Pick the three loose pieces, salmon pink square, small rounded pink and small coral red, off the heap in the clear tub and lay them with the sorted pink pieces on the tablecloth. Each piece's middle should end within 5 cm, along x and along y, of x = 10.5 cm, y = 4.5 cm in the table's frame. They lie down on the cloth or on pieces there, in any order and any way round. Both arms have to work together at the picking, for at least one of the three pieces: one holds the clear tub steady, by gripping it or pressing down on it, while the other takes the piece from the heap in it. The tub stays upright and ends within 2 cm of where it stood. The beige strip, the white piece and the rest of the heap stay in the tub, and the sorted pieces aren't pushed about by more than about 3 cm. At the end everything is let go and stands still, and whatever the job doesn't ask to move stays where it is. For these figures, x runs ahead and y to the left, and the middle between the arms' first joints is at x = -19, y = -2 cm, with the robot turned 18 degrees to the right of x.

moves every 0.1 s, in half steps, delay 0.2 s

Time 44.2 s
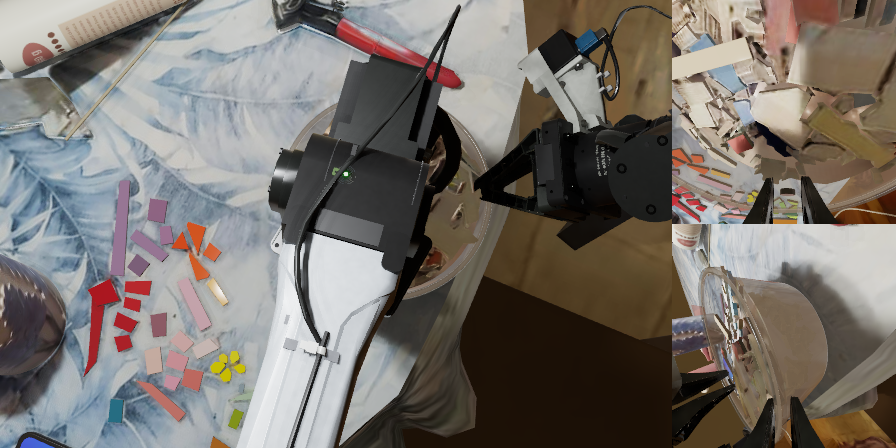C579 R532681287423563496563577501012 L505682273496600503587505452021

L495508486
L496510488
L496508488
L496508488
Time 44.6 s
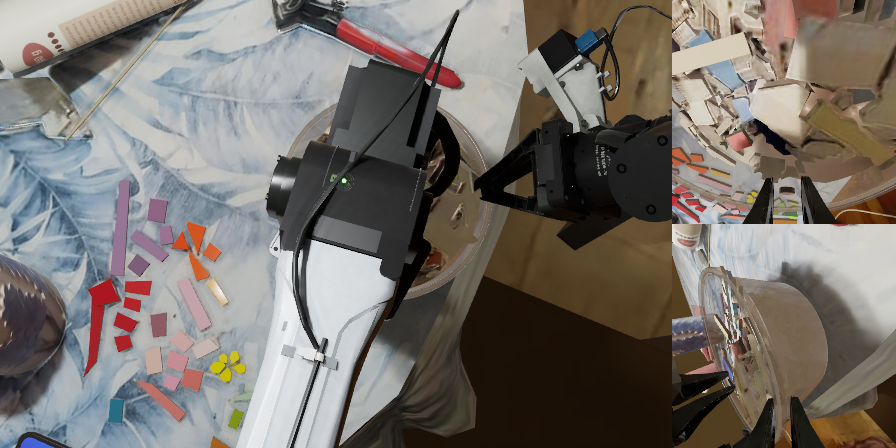C579 R532681287423563496563577501012 L505682273497600504587505452021

L496508488
L496508488
L496508488
L496508488
L496508488
L496508488
L496508488
L496508488
L496508488
L496508488
L496508488
L496508488497500502495
L496508488
L494508489
L496510491
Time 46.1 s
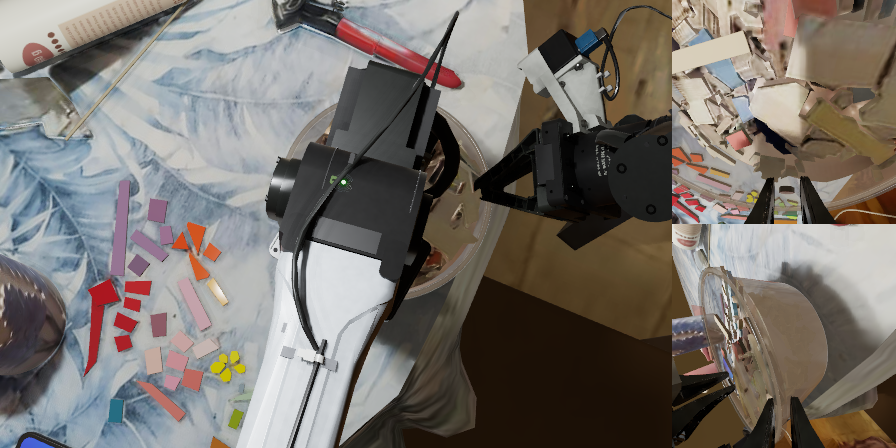C579 R532681287423563496563577501012 L505682273497600504587505452018

L496508491
L496508491
L494508492
L494508492
L496508491
L496508491
L496508491
L494508492497502502495
L494508492497502502495
L494508492497500502495
L497510492
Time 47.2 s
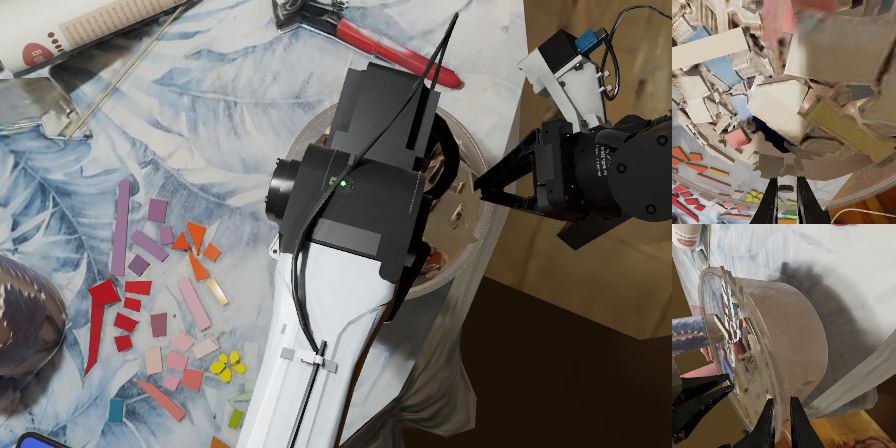C579 R532681287423563496563577501012 L505682273497600504587505452014

L497508492
L495508494
L495508494
L495508494
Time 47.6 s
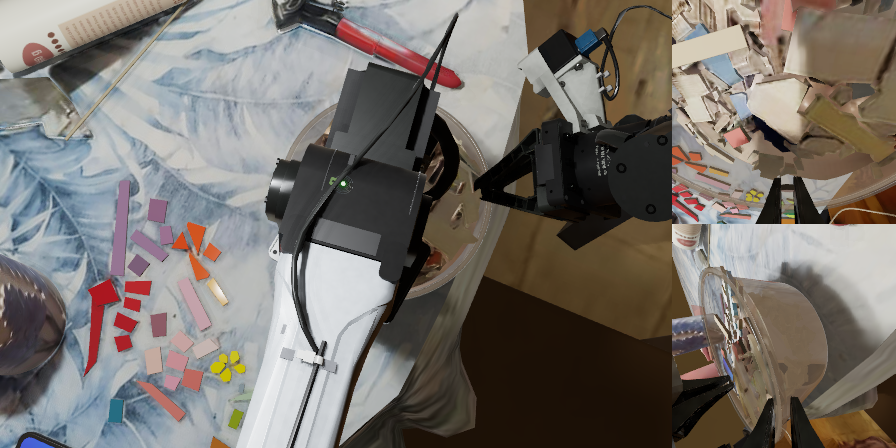C579 R532681287423563496563577501012 L505682272497600503587505452010

L495508494
L495508494
L495508494
L497508492
L495508494
L495508494498502501495
L495508494498502501495
L497508492497500502495
L497508492497500502495
L495508494498500501495
L495508494497502502507
L497508492
L495508494
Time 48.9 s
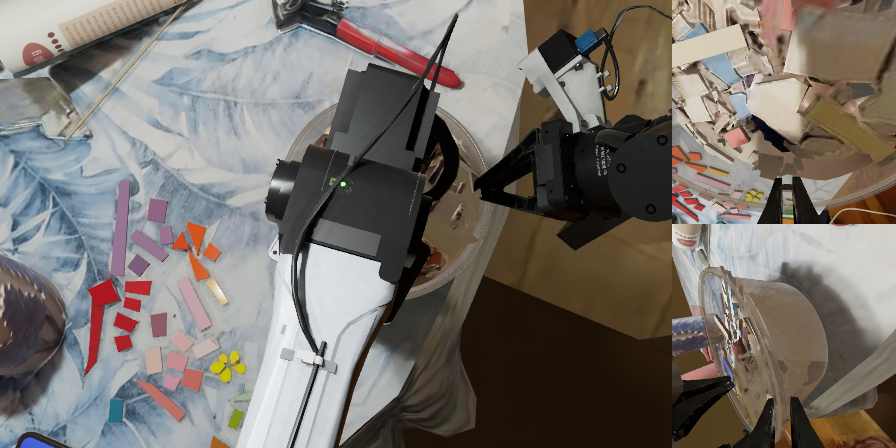C579 R532681287423563496563577501012 L505682272497600503587505452009

L495508494
L495508494
L495508494
L495508494
L498508494
L495508494
L495508494
L495508494
L495508494
L495508494
L500506503500500500500
L501502512504500499500
L503498518506500498500
L504494522510500497500
L505486524512500496500
L504478522514500495500
L504466522516500495500
L504454522519500496500
L505442524522500493500
L505428524525500494500
L505426524527500492500
L505422524527500492500
L504422522527500492500
L505422524527500492500
L505424524527500492500
L505424524527500492500
L505424524527500492500
L505424524527500492500
L504428519522500493500
L502444513518500494500
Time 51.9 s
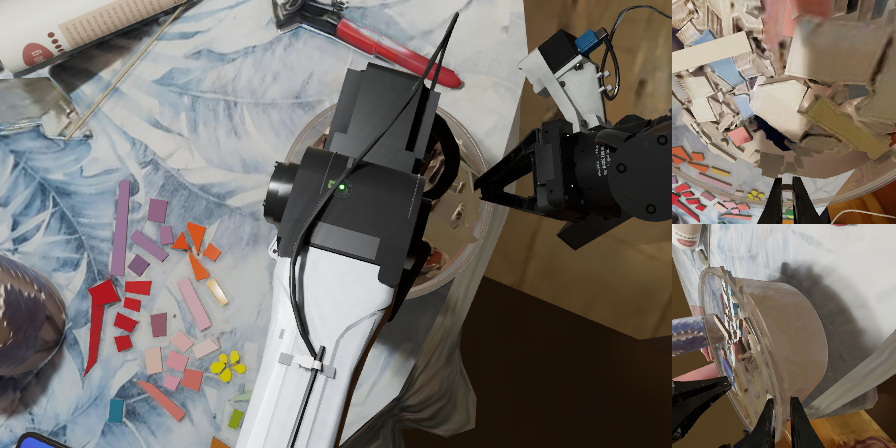C579 R532681287423563496563577501012 L505680273497600506587505452009

L501464512512500496500
L500482507506500498500
L501494504
L501496504
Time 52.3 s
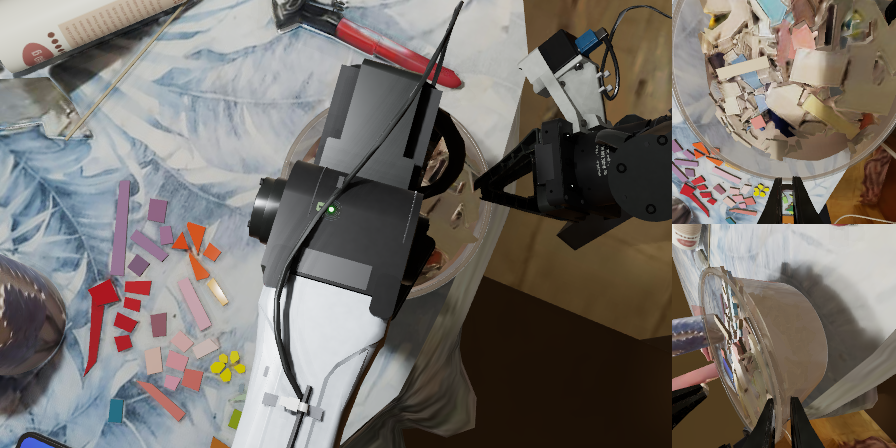C579 R532681287423563496563577501012 L506673275500599514588507452009

L501496504
L500498503
hold
hold
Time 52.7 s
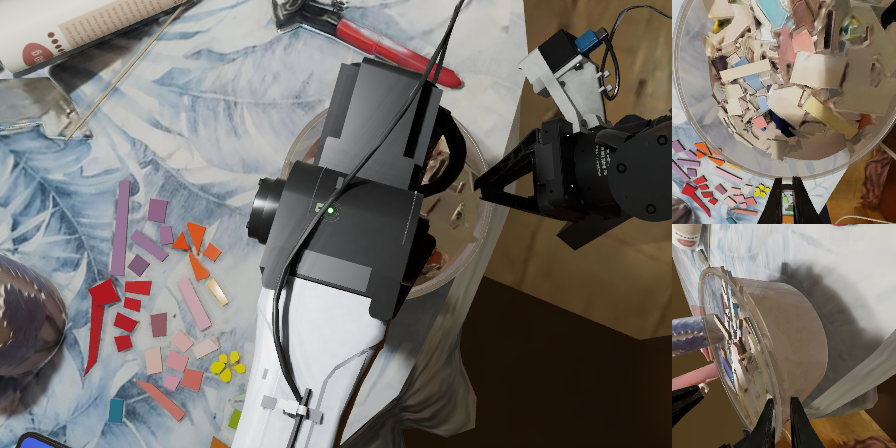C579 R532681287423563496563577501012 L506672275500599515588508452009

hold
hold
L497504500
L497504500
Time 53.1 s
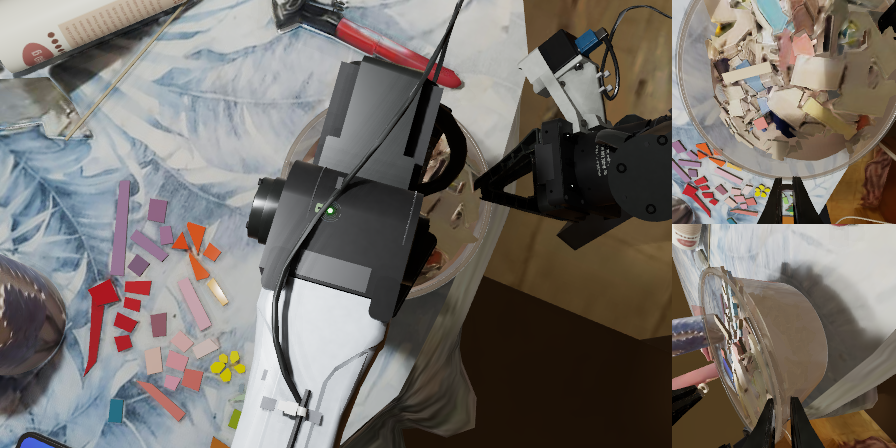C579 R532681287423563496563577501012 L506672276500599516588507452009

L479502486500496500500
L461500472500494500500
L431498444494476499500
L415490429493460498500
L405494423492446496500
L407500422492438496500
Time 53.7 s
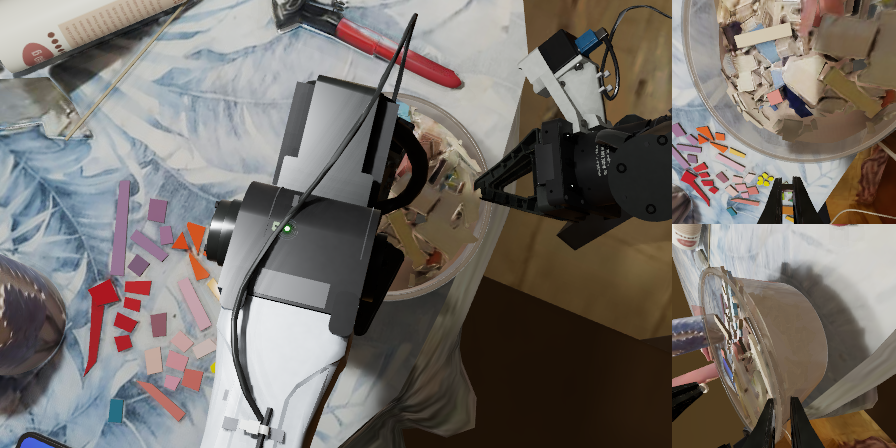C579 R532681287423563496563577501012 L498672271499599513590506458009

L413528423489434496500
L419548425488434494500
L438576437489444496500
L453592448489454496500
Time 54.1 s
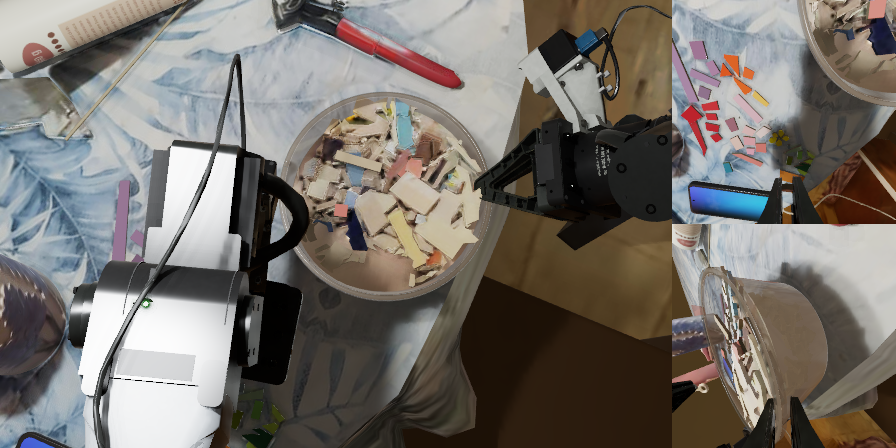C579 R532681287423563496563577501012 L482672260497600509599504487009

L479594456483472498500
L493588460474484499500
L502582469474492499500
L503590468472494499500
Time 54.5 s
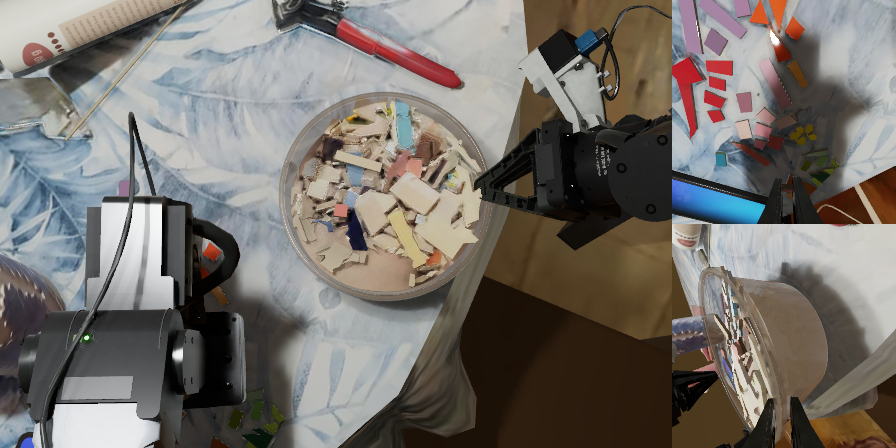C579 R532681287423563496563577501012 L474683254498600504600502508009

L503578468474496499500
L502568469477496500500
L501554472481496502500
L501548472483496500500
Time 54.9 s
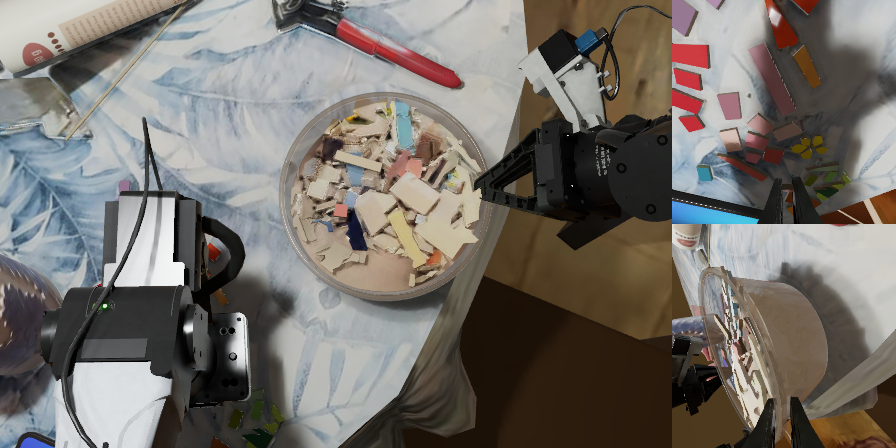C579 R532681287423563496563577501012 L474692253498600495600502509009

L501540474486496501500
L502536476488496501500
L502534476488496501500
L502532476488496501500
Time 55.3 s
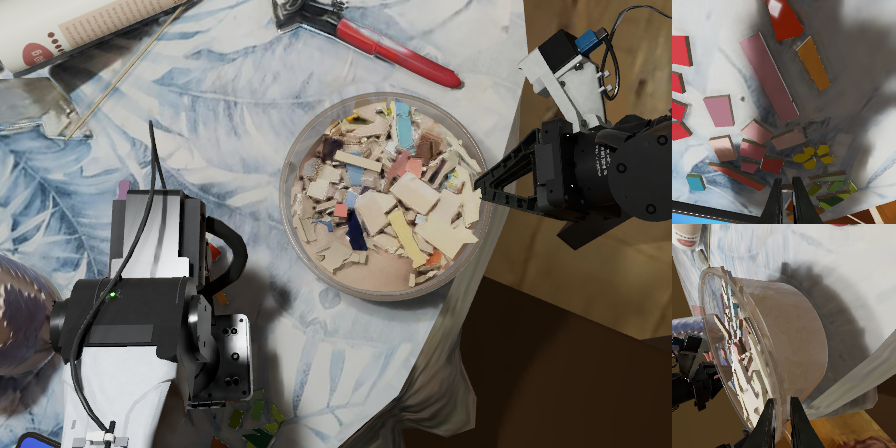C579 R532681287423563496563577501012 L474695252498600491600502509009

L502532476488498501514
L502534476488498501510
L502532476488498501505
L502528479491498502500
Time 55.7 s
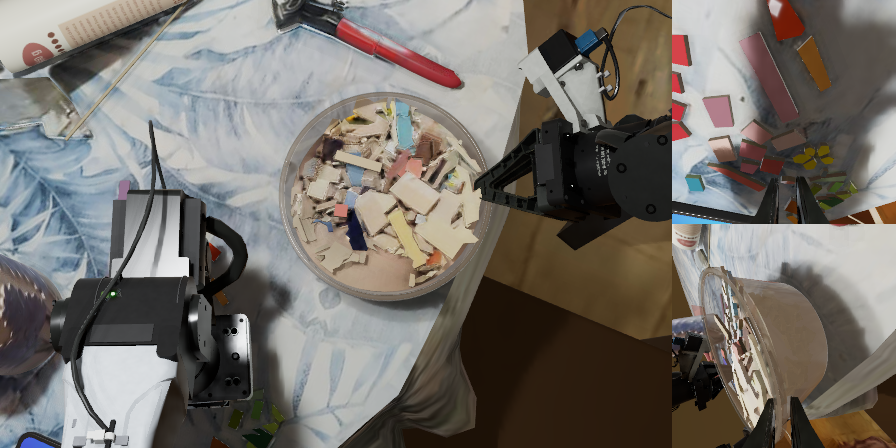C579 R532681287423563496563577501012 L474695251498600491600502509017

L502516489
L500508493
L500508493
L500508493
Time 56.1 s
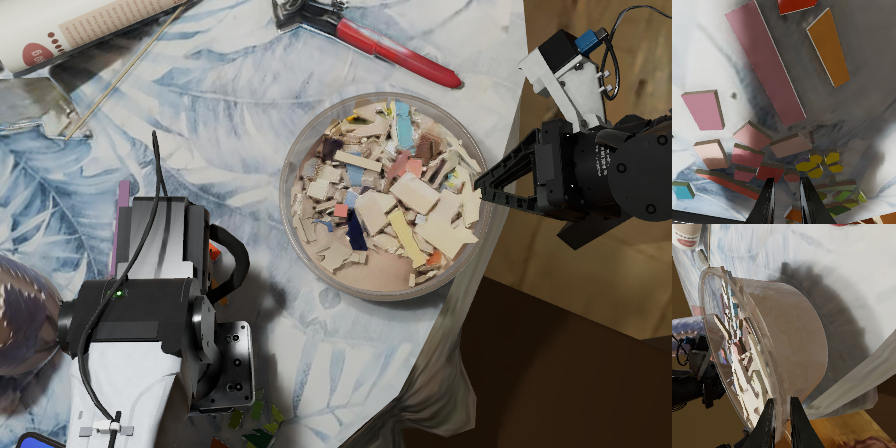C579 R532681287423563496563577501012 L474698250498599487599503510019

L500508493
L500508493
L500508493
L500508493
L500508493
L500508493
L500508493
L500498497500500500500
L502490499503500500500
L501466504511500502500
L501444512518502501500
L510406523524504502500
L518374537528506501500
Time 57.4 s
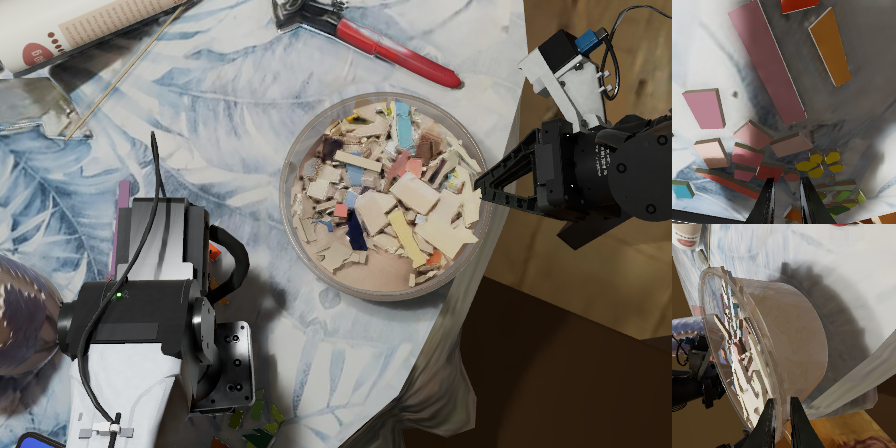C579 R532681287423563496563577501012 L474698249498599488599503511019

L536354565543514500500
L555346594557520500500
L577368607562524499507
L588394614562526499507
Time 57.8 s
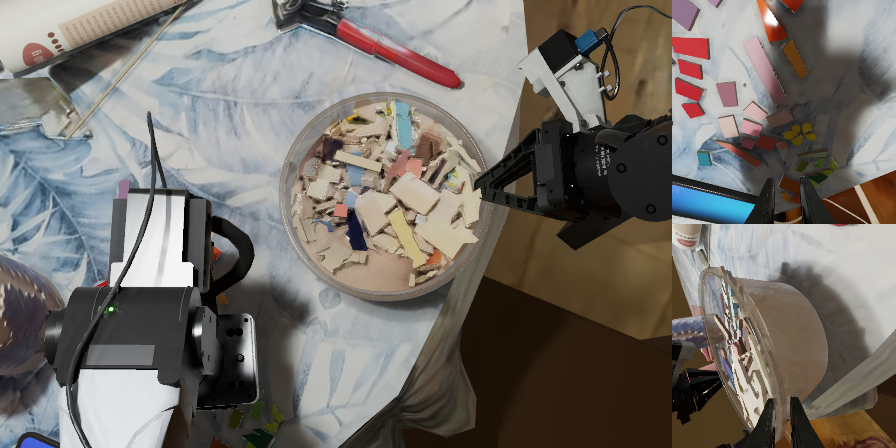C579 R532681287423563496563577501012 L477685254498600499600502508019

L594434619562526499506
L593456615557524500500
L579482596541518502500
L565508577521510504500
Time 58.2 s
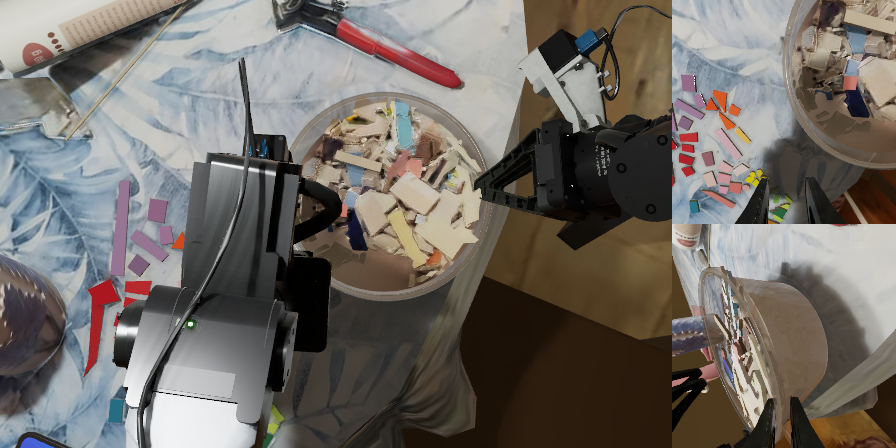C579 R532681287423563496563577501012 L492674272503595531600499495028

L543514560511504504500
L531500554512502503500
L516478541514500502500
L510466533514500502500
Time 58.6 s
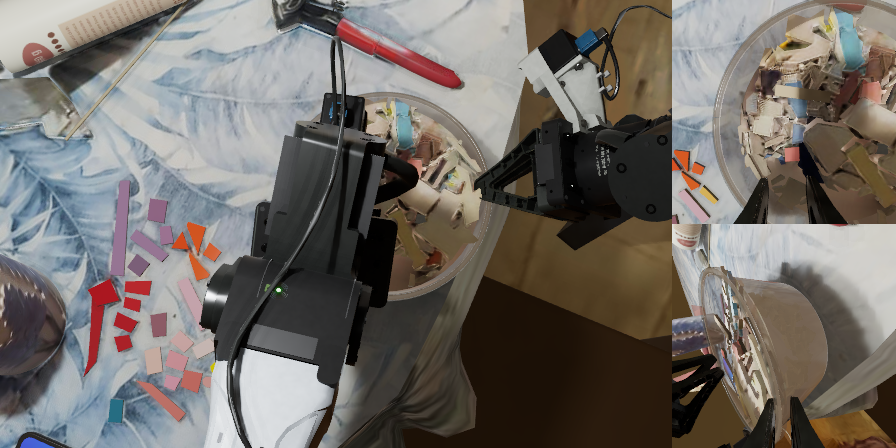C579 R532681287423563496563577501012 L502680282505592539599500488028

L508464527512500503500
L506466525512500503500
L508466524511500502500
L507468522511500502500
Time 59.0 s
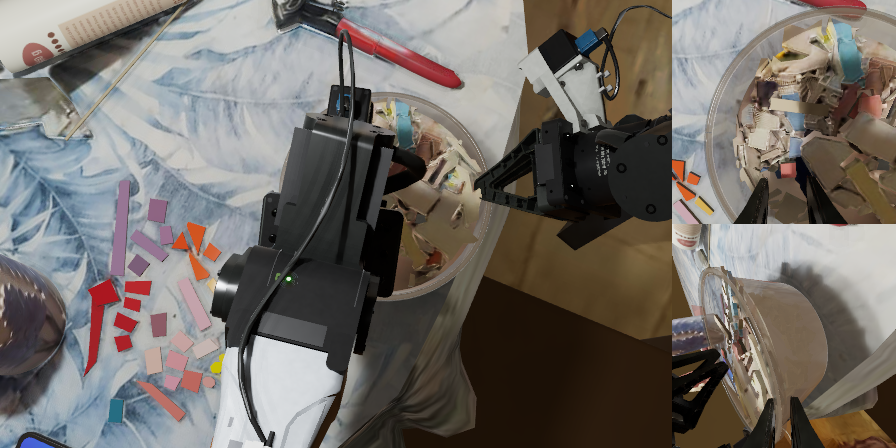C579 R532681287423563496563577501012 L503680283505592540599500488028

L505474516508500501500
L502486509
L501490504
L500494503
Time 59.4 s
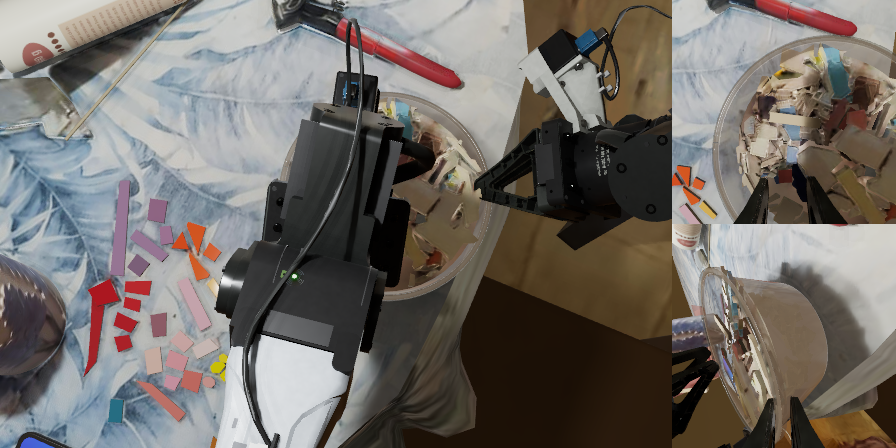C579 R532681287423563496563577501012 L504677286504590543599501488028

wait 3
L498508494
L497516490496500501500
L496524488
L496534488492500503500
L495544486490500503500
L495554484487500502500
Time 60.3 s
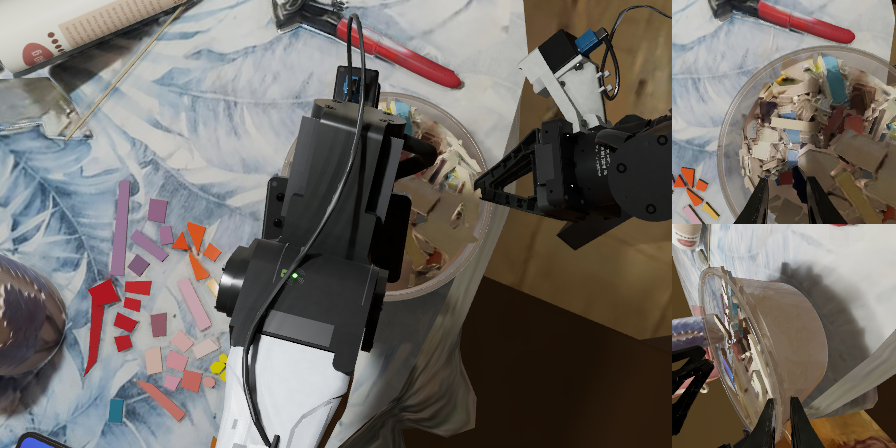C579 R532681287423563496563577501012 L504676287504589545599502488028

L495552484487500502500
L495546484490500503500
L496536485491500502500
L496532485491500502500
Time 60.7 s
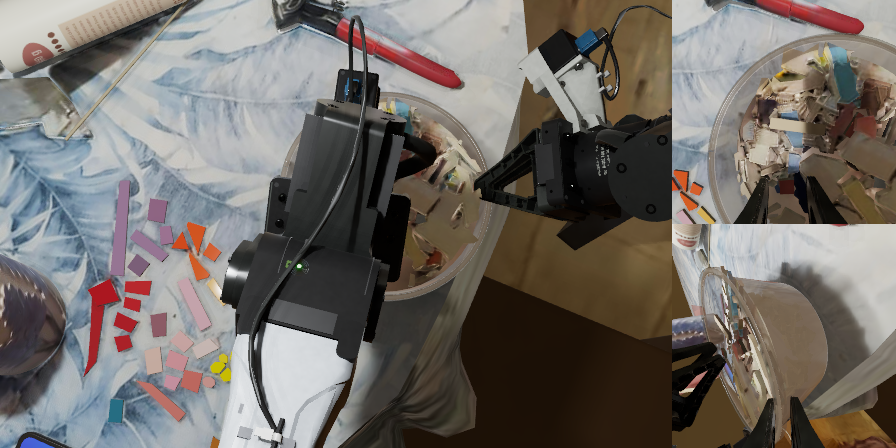C579 R532681287423563496563577501012 L504680287503591542599502488028

L496532485491500502495
L496530485491500502495
L496528485493500500494
L496528485493502500494
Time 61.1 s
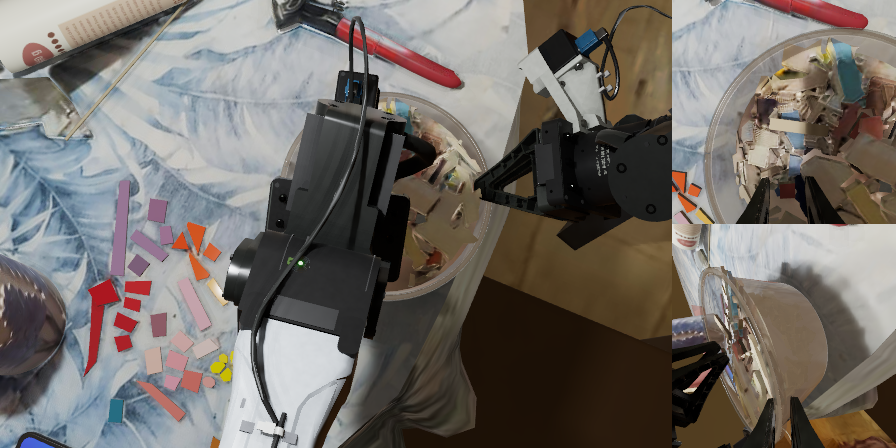C579 R532681287423563496563577501012 L504681287503591542599502488025

L496528485493502500494
L498528484491502502494
L497526482491500502494
L496522485493500500494
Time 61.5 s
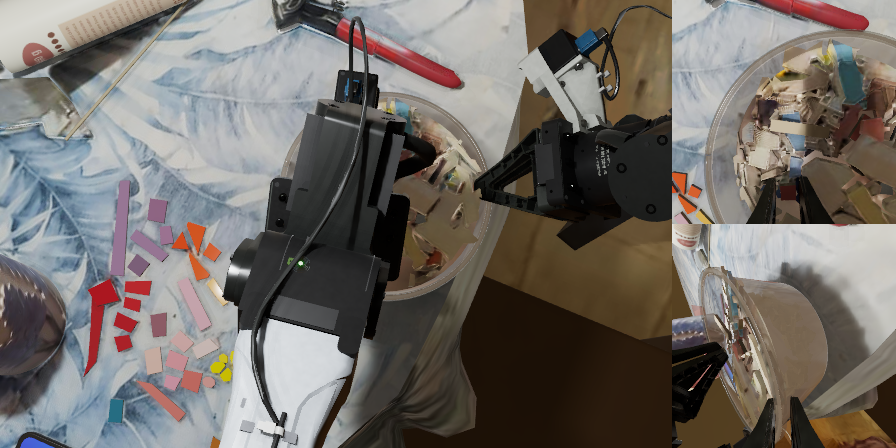C579 R532681287423563496563577501012 L504681287503591542599503488017

L498510484496502501495
L499498486497502500495
L498484487502502499495
L499468488505500496495
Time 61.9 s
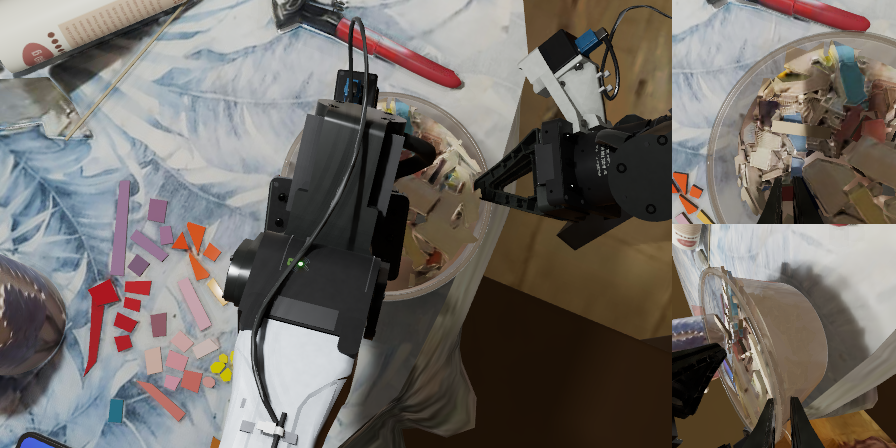C579 R532681287423563496563577501012 L504681287502591542599503489009

L499462488506500498495
L500456490508502497507
L500458493508502497500
L501458494508502497500
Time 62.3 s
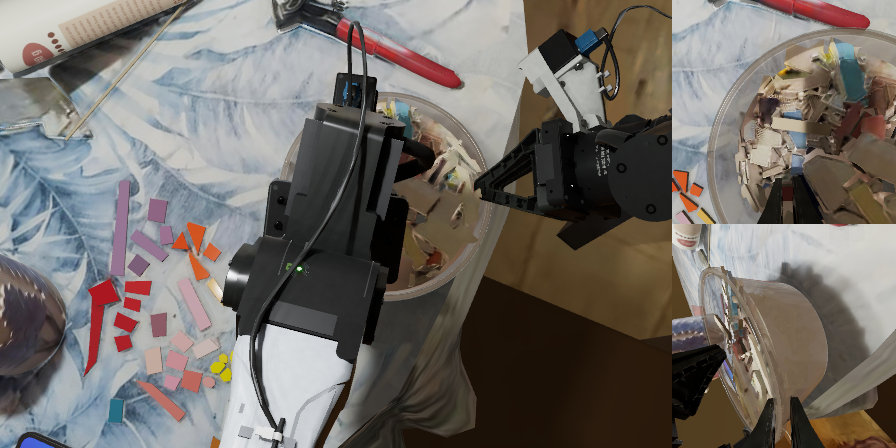C579 R532681287423563496563577501012 L503681286502590543599503489009

L500458497508500497500
L502456496508500497500
L500456497508502497500
L500456497508502497500
L503460500508502497500
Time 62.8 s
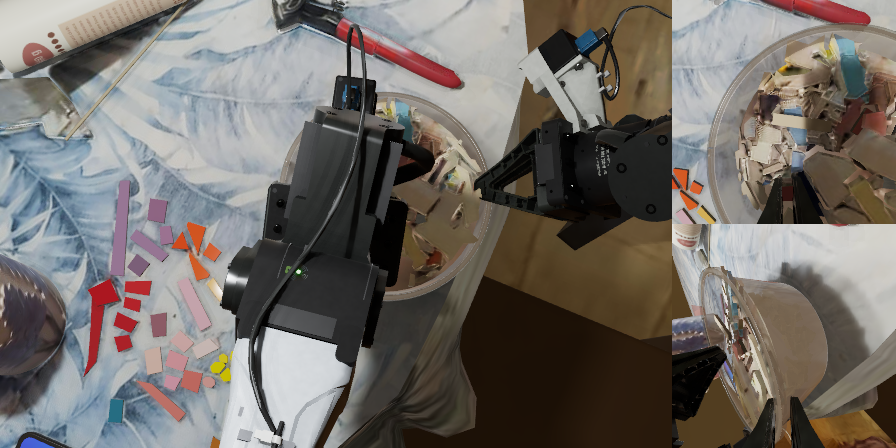C579 R532681287423563496563577501012 L503681286502591542599503489009

L501468502508500497500
L501482502
L501496502
hold
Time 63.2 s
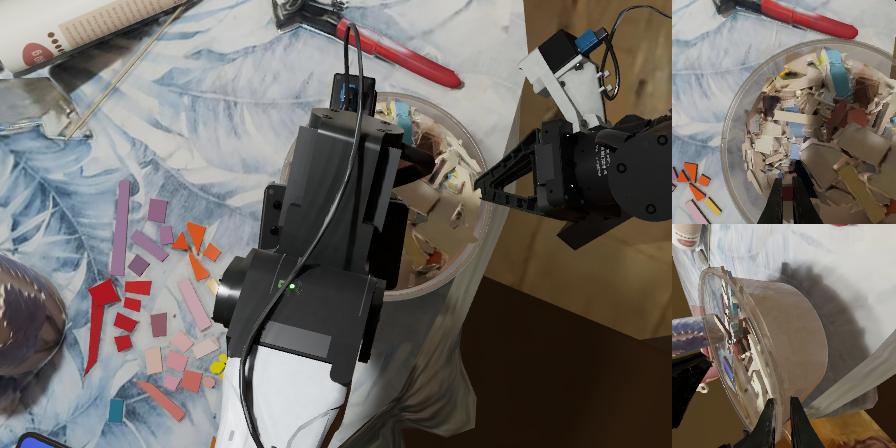C579 R532681287423563496563577501012 L503675285503589545599502489009

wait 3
L482494483
L462484466500502500500
L434472435507512502500
L403460420514520505500
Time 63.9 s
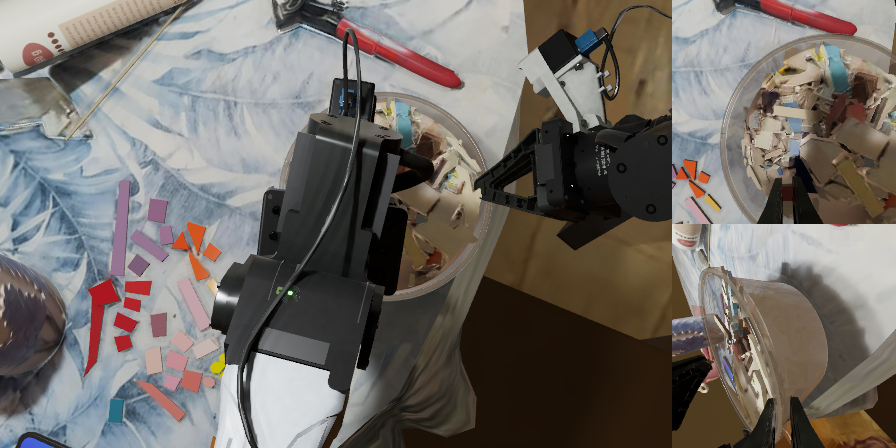C579 R532681287423563496563577501012 L503676283503590544599502488009

L385468406516528508500
L385482403516534511500
L394514402514538512500
L403536403514542512500
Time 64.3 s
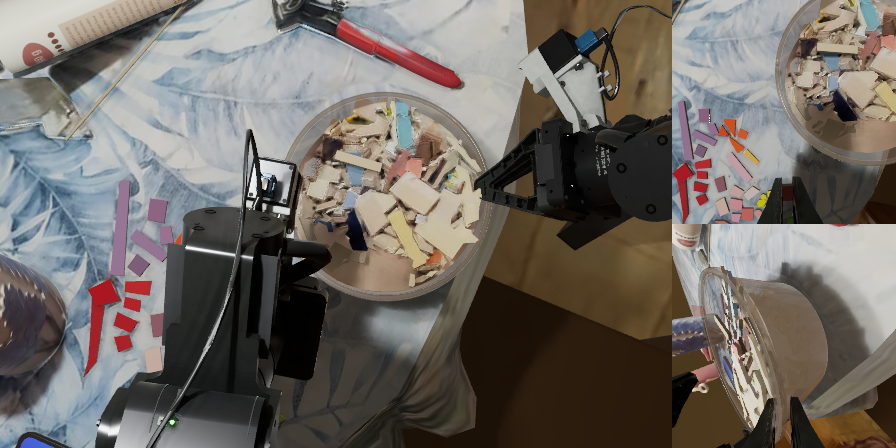C579 R532681287423563496563577501012 L487671268505587549598504483009

L428568424510538510500
L452588446506532508500
L484594465491526502500
L498590471480518497500
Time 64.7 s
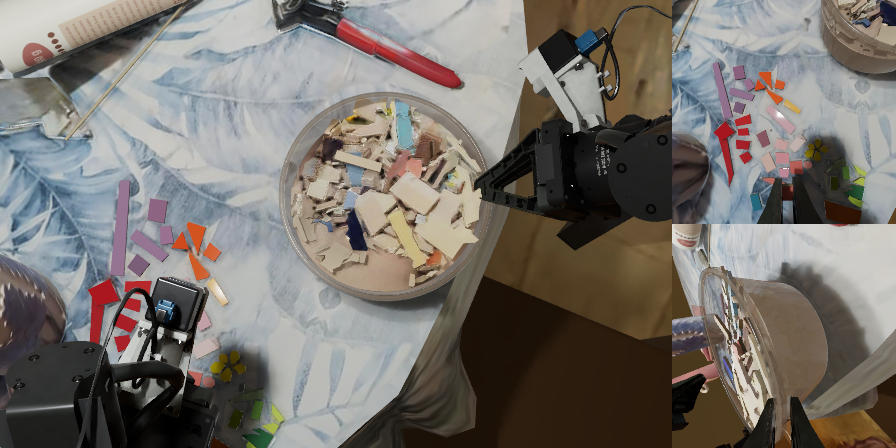C579 R532681287423563496563577501012 L470677253507583555595511471009

L504576485478512494500
L504574485478506494500
L500560487481502494500
L500552487482502496500
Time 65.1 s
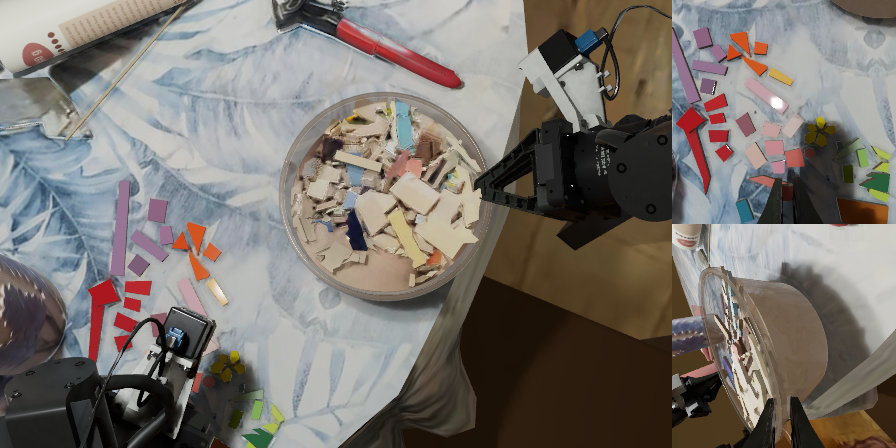C579 R532681287423563496563577501012 L469690248512587548592508462009

L500540490486500495500
L498532491489500496500
L498524494492500496500
L498522494493500498500
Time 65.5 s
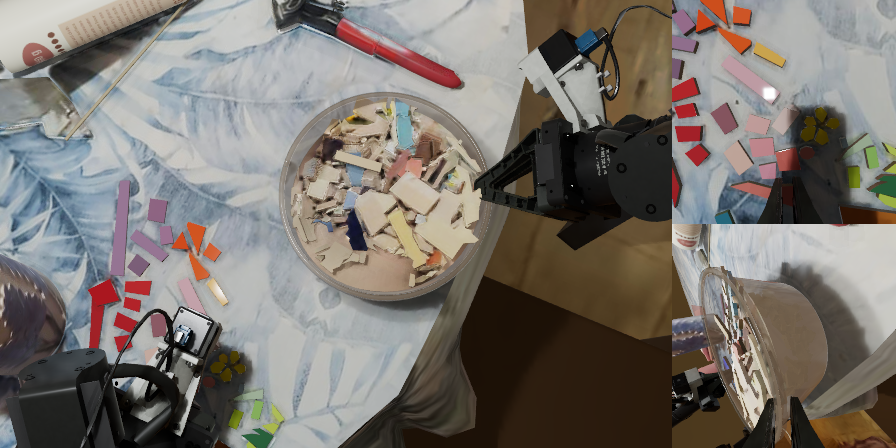C579 R532681287423563496563577501012 L470695247514590542592504461009

L498522494493500498500
L498522494493500498500
L498522494493500498514
L496522495493500498511
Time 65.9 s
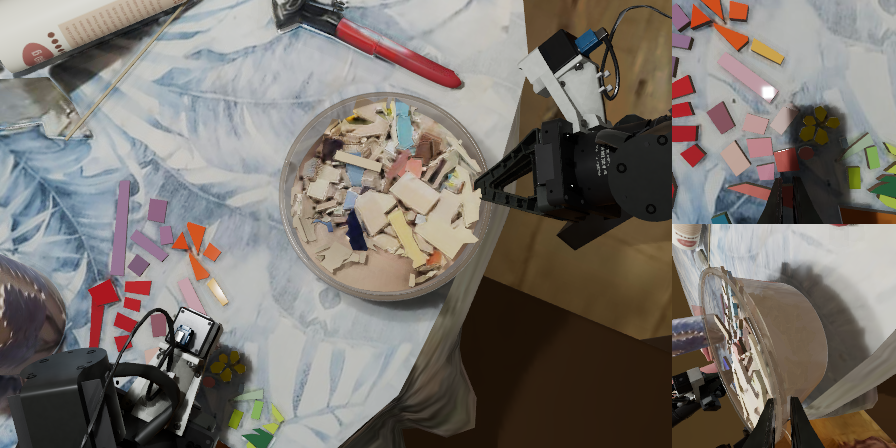C579 R532681287423563496563577501012 L470696246514590541592503461009

L498520497493500498505
L498520497493500498500
L497512500
L497508500
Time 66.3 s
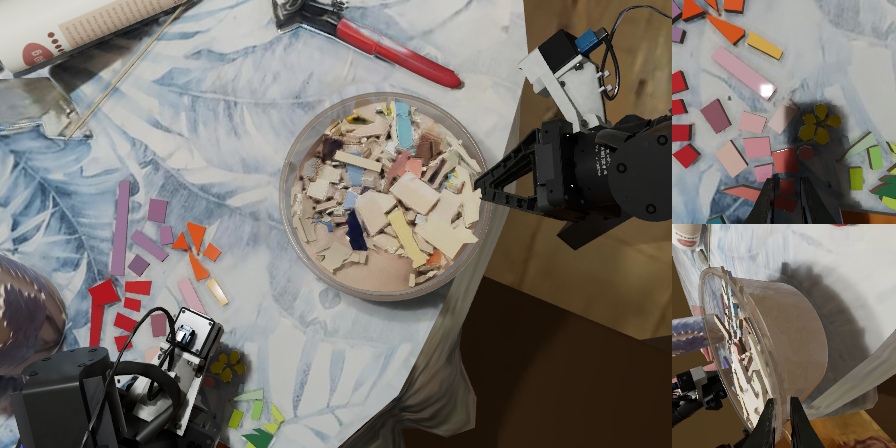C579 R532681287423563496563577501012 L470697246514591539592502461020

L497508500
L497508500
L497508500
L497508500
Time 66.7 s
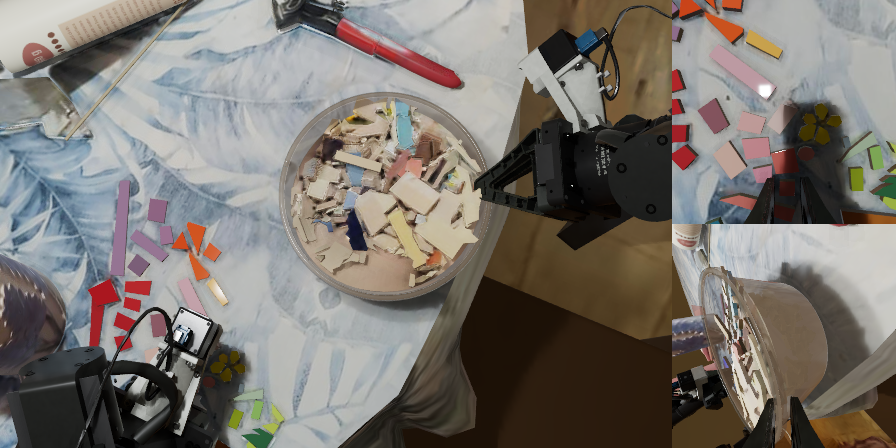C579 R532681287423563496563577501012 L470698246516591539592501461020

L499508498
L499508498
L498508497
L496508498
L499508498
L497498502500500503500
L496490505502500503500
L496466511512500506500
L493442518520500507500
L504408525519500506500
L514380532516502505500
L535362556514508505504
L553348581516514505500
L575370594515516504507
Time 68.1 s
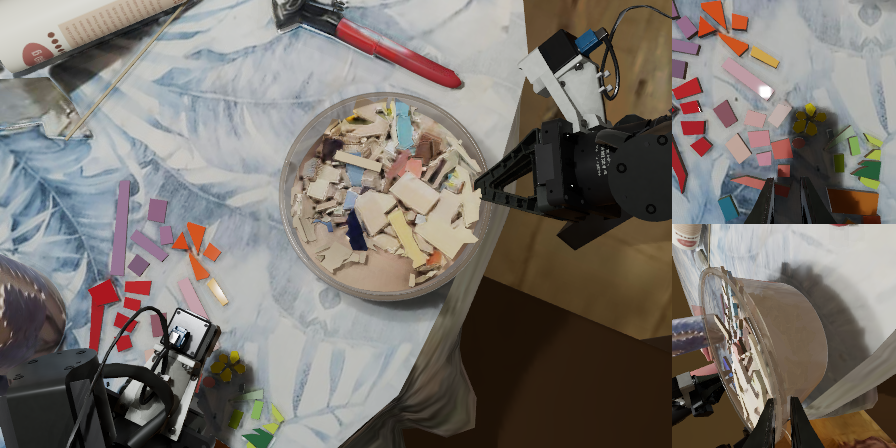C579 R532681287423563496563577501012 L471689247516590540591502459020

L587404600510516503505
L599452599501516502506
L601472599500516503500
L603478601501516502506
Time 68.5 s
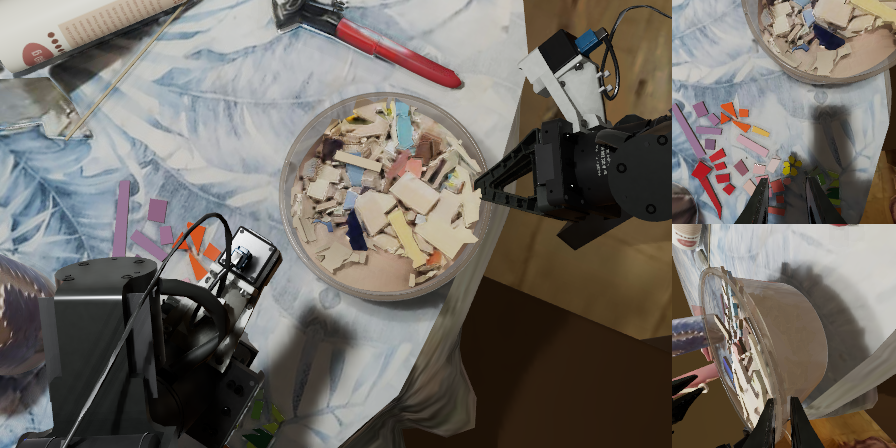C579 R532681287423563496563577501012 L484672261521589541586504448028

L604476599503514500500
L603480598503514500500
L603484595504514499500
L591494585506508501500
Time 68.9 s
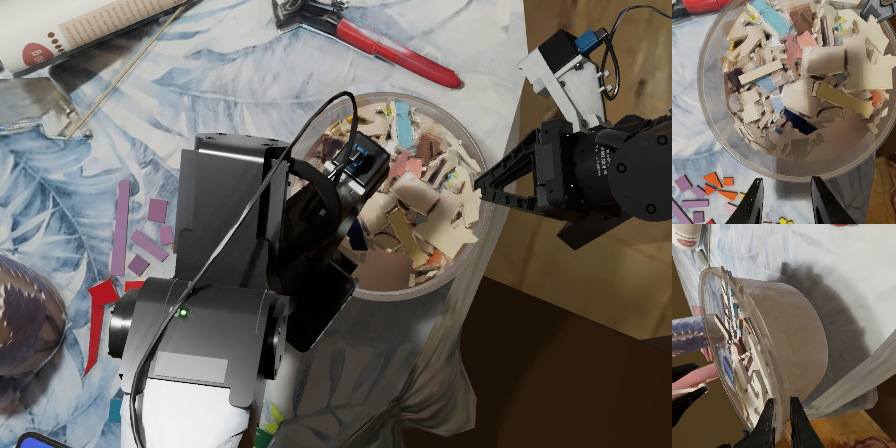C579 R532681287423563496563577501012 L501673277525590534579502438035

L578502571506502501500
L557500550506498501500
L540498537506496501500
L523486520506494501500
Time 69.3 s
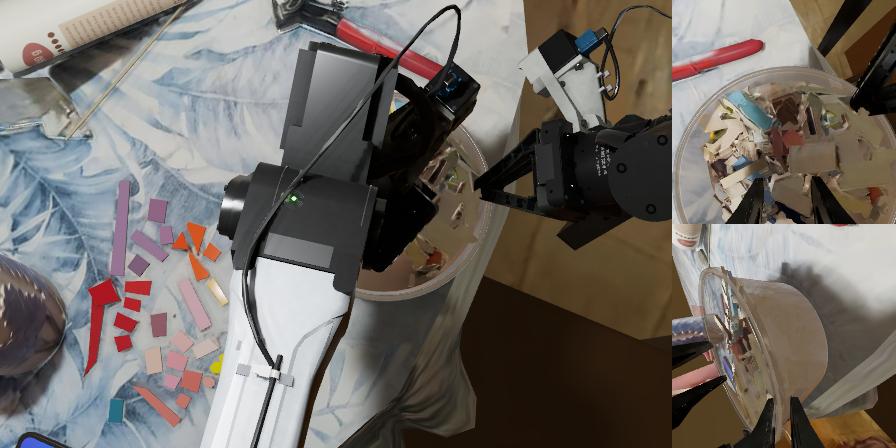C579 R532681287423563496563577501012 L515678289528591532574501433035

L512478513507496502500
L512474509508496501500
L512472509508498501500
L510472507507498500500
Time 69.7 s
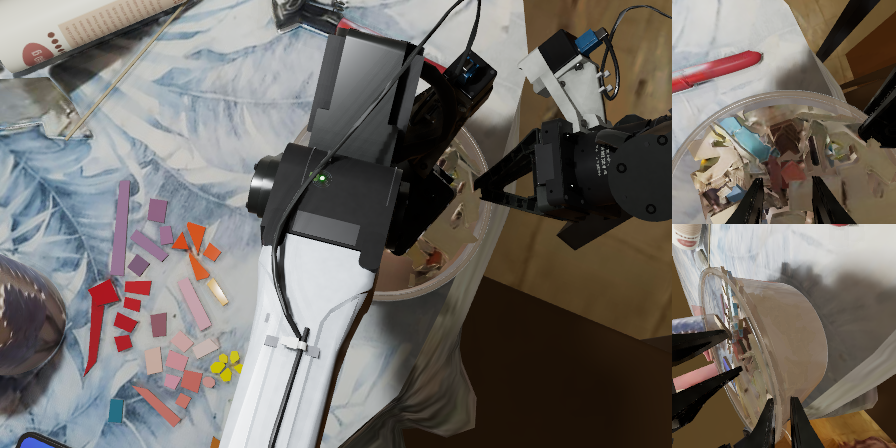C579 R532681287423563496563577501012 L517680292527591532575501434035

L512472506507498500500
L510474507507498500500
L508476507506498501500
L502478506
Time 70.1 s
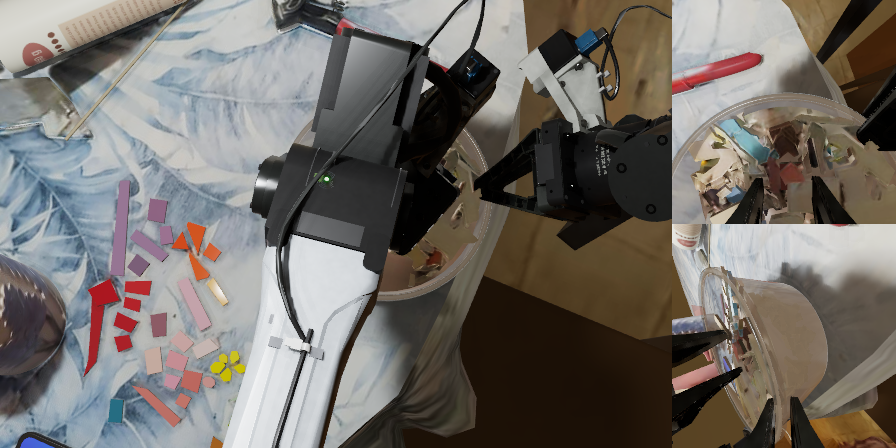C579 R532681287423563496563577501012 L518680292527591532575501434035

L498484504
L498494497
L498496497
L498496497
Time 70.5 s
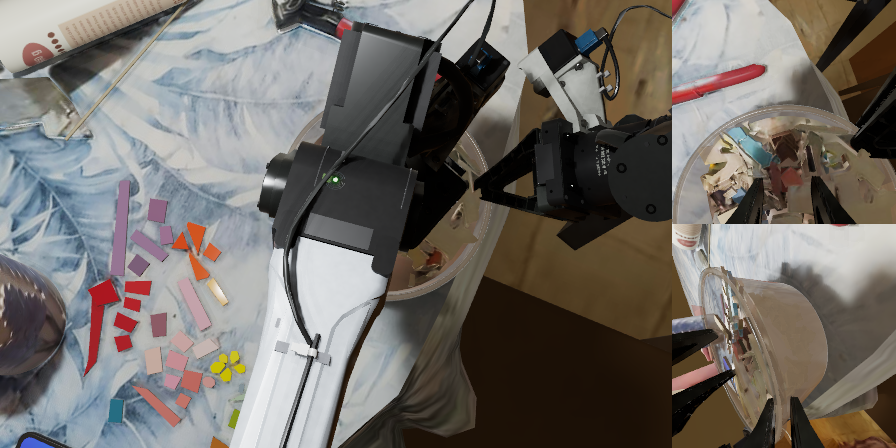C579 R532681287423563496563577501012 L519677293526590535576503435035

L499496498
L500494500
L500494500
L500494500
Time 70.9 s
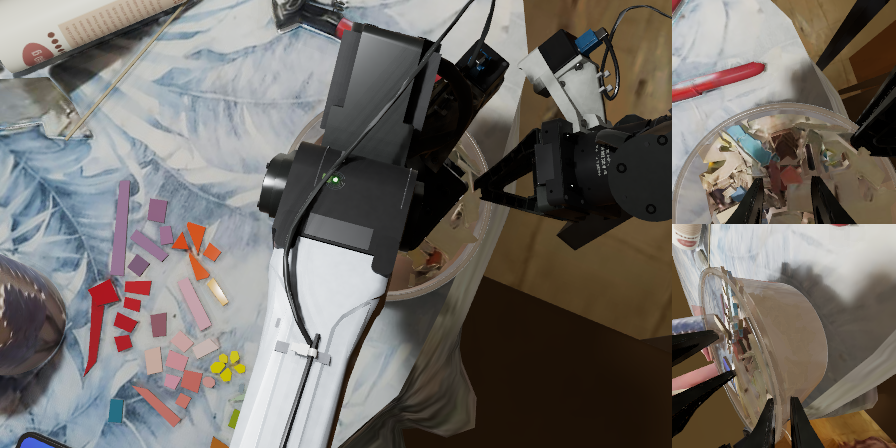C579 R532681287423563496563577501012 L519678293526590534576503435035

L498494501
L500494500
L501494502
L499508498499500498500
L498520494496500501500
L500530493493500500500
L500538493491500502500
L500542493491500502500
L498546491490500503500
L498546491490500503500
L498548491490500503500
L498548491490500503495
L498548491490500503495
L498548491490500503494
L498548491490500503494
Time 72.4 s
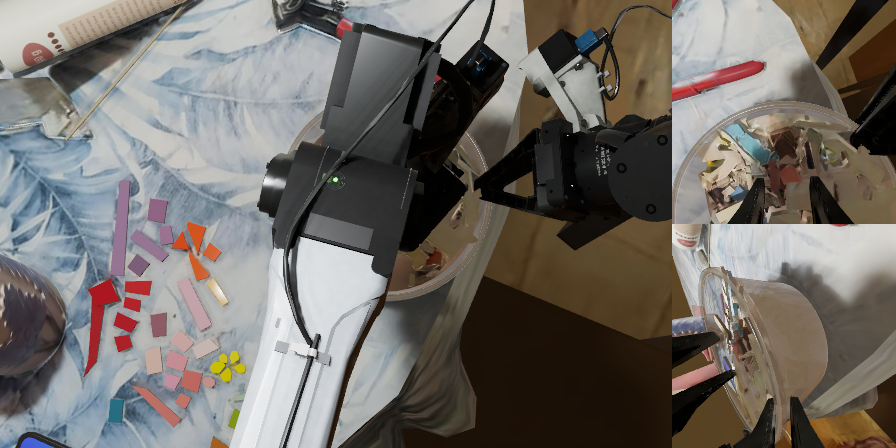C579 R532681287423563496563577501012 L519678293526590534576503435032

L498548491490500503494
L498542491490500503494
L498528494493500500494
L499518496496500501494
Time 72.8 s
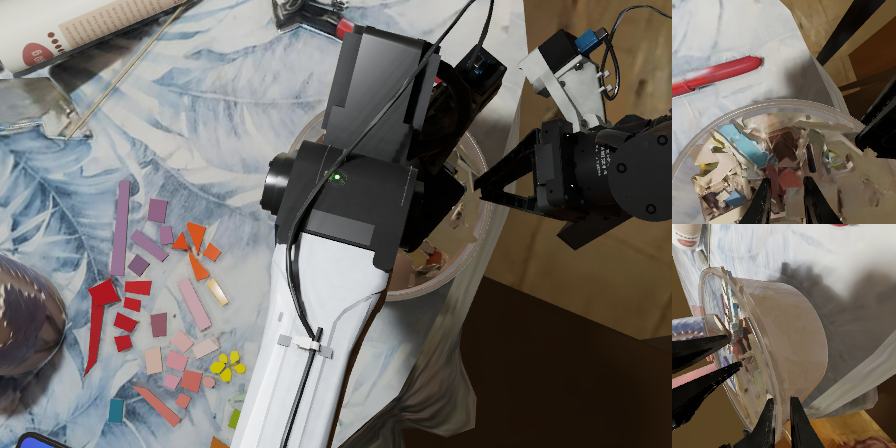C579 R532681287423563496563577501012 L519680293525591532576502435023

L499506496497500500494
L499494496500500500494
L500478497503500498495
L500464497506500498495
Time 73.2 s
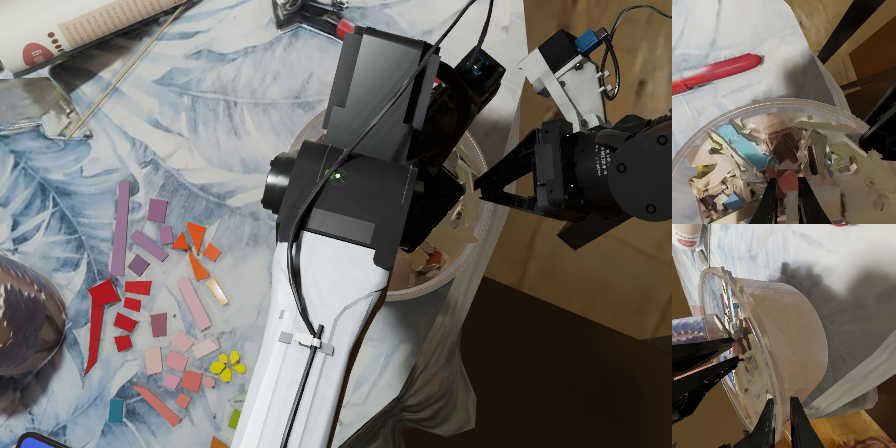C579 R532681287423563496563577501012 L518681293525591532576502435015

L500458497508500497495
L500450497509500496495
L500452497509500496507
L500452497509500496500
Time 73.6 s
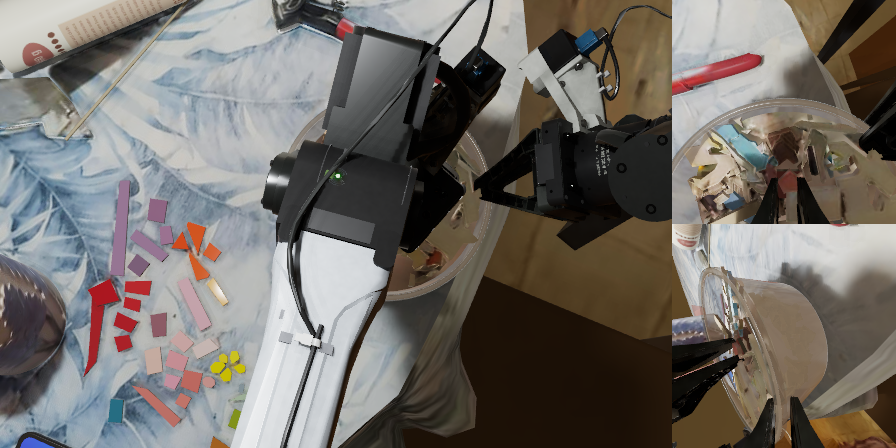C579 R532681287423563496563577501012 L518681293525591532576502435014

L500452497508500497500
L500452497508500497500
L502452499508500497500
L502452499508500497500
